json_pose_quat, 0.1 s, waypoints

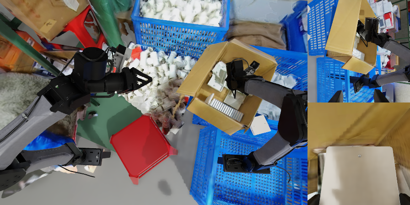R 415 -422 50, 42 -61 -67, -71 -68 19, 91. L 264 72 334, 30 -83 -47, -14 -53 84, 39. Camera 37 25 803, 31 3 -95, 4 -100 -2
{"right": {"position": [0.415, -0.422, 0.050], "rotation": [0.235, 0.855, -0.322, 0.331], "gripper": 0.091}, "left": {"position": [0.264, 0.072, 0.334], "rotation": [0.484, 0.859, 0.011, 0.167], "gripper": 0.039}}

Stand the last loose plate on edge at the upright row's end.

{"right": {"position": [0.414, -0.422, 0.046], "rotation": [0.234, 0.856, -0.318, 0.333], "gripper": 0.071}, "left": {"position": [0.263, 0.073, 0.335], "rotation": [0.484, 0.858, 0.011, 0.169], "gripper": 0.040}}
